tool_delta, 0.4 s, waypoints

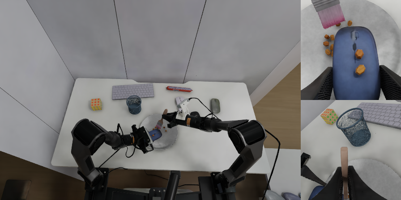R 81 875 411, -82 41 39, 56 46 70, 5. L -6 968 323, 65 69 32, 44 0 -90, 56. Camera 1029, 0 86 50, 100 0 0

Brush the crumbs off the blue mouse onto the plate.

R498456501500501499495 L500500500500500500459
